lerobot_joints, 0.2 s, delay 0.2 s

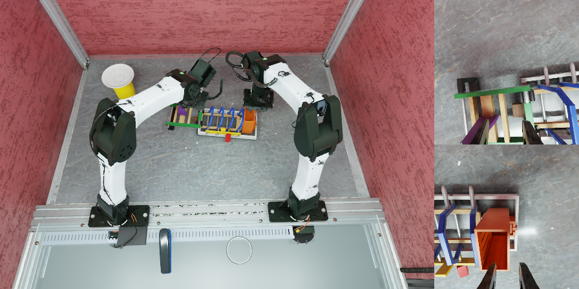R joints 21 107 92 -70 2 28, 347 -177 126, 8 -1 -100, -13 -99 0, 25. L joints -39 114 96 -50 -18 -19, 396 51 125, 46 3 -89, -26 -95 -16, 33. Camera -195 -17 917, 46 -2 -89, -3 -100 0
{"right_j1.pos": 21.3, "right_j2.pos": 106.6, "right_j3.pos": 91.8, "right_j4.pos": -70.1, "right_j5.pos": 2.4, "right_j6.pos": 28.4, "right_grip.pos": 26, "left_j1.pos": -39.2, "left_j2.pos": 114.0, "left_j3.pos": 96.0, "left_j4.pos": -50.1, "left_j5.pos": -18.5, "left_j6.pos": -18.6, "left_grip.pos": 34}

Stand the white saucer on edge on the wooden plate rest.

{"right_j1.pos": 21.2, "right_j2.pos": 106.0, "right_j3.pos": 92.0, "right_j4.pos": -70.6, "right_j5.pos": 2.3, "right_j6.pos": 28.4, "right_grip.pos": 26, "left_j1.pos": -35.0, "left_j2.pos": 111.3, "left_j3.pos": 96.1, "left_j4.pos": -54.3, "left_j5.pos": -27.1, "left_j6.pos": -6.3, "left_grip.pos": 35}
